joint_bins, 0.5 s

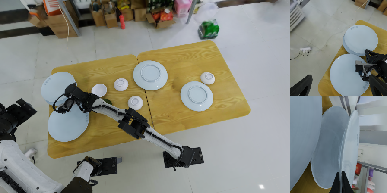R joints 55 163 146 -9 -1 -86, 416 383 61, 48 75 -45, 32 33 89, 3. L joints 45 70 82 -59 6 6, 237 446 294, 55 41 -73, 60 -80 0, 94. Camera 48 -29 802, 37 -4 -93, -11 -99 0

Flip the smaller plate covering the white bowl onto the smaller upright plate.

128 127 127 127 129 127 0 128 128 128 128 128 128 255
